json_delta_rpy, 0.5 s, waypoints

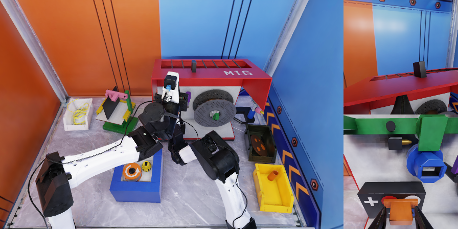R 507 -76 114, 99 0 -11, 0 -100 0, 40. L 385 -81 442, 94 -24 25, -24 -97 -2, 0. Camera -127 -58 873, 65 -1 -76, -1 -100 0

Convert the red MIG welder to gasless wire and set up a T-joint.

{"left": {"position": {"x": -1.3, "y": -0.2, "z": 2.9}, "rotation": {"roll": -0.6, "pitch": -0.8, "yaw": -0.5}}}
